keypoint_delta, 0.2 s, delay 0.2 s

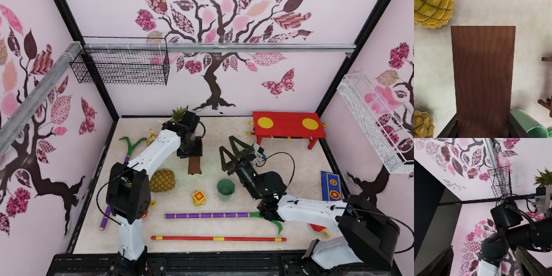R 71 558 427, -53 -33 78, -36 92 15, 74. L -49 746 522, 22 93 29, 97 -23 -2, 48. Camera 880, 0 77 63, 100 0 0

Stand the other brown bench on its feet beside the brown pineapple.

R499504500500499503499509501 L495533492444522493462495490
